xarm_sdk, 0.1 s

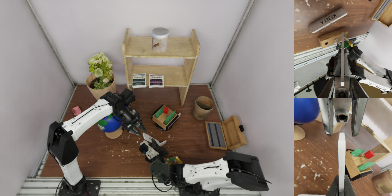R 188 -70 151, 95 24 -18, 30 -75 58, 6. L 214 -15 210, -38 -66 -65, 30 -75 59, 29. Camera -125 -42 883, 64 0 -77, 0 -100 0
right.set_servo_cartesian([187.8, -69.8, 151.0, 107.2, -52.3, 90.5])
right.set_gripper_position(53)
left.set_servo_cartesian([214.2, -15.1, 209.7, 137.7, 29.0, -1.7])
left.set_gripper_position(263)

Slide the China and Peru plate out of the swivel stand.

right.set_gripper_position(0)
left.set_servo_cartesian([224.1, 11.4, 223.2, 138.8, 26.8, -0.3])
left.set_gripper_position(269)
